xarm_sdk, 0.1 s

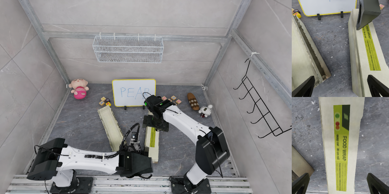R 269 -116 134, 14 10 -99, -12 -99 -12, 93. L 158 -16 135, 77 -7 -64, -9 -100 -1, 93. Camera -119 -53 869, 64 -2 -77, 0 -100 2
right.set_servo_cartesian([268.7, -115.7, 133.6, -173.2, -7.2, -7.6])
right.set_gripper_position(850)
left.set_servo_cartesian([158.4, -15.7, 134.7, -179.5, -50.5, -5.5])
left.set_gripper_position(850)

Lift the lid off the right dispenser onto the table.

left.set_servo_cartesian([138.7, -28.9, 139.6, -178.4, -55.8, -7.3])
